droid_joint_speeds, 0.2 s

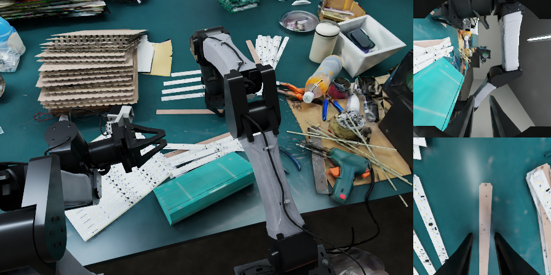R joints 5 149 137 -81 11 109, 483 -175 14, -5 -19 -98, -97 24 0, 37. L joints -1 95 30 68 83 -94, 290 19 184, 9 -100 -1, 2 -1 100, 28. Camera -108 7 717, 57 -13 -81, -23 -97 -1

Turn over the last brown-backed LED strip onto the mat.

[0.00, 0.02, 0.03, -0.02, 0.00, -0.02, 0.59, 0.00, 0.00, 0.00, 0.00, 0.00, 0.00, 0.69]
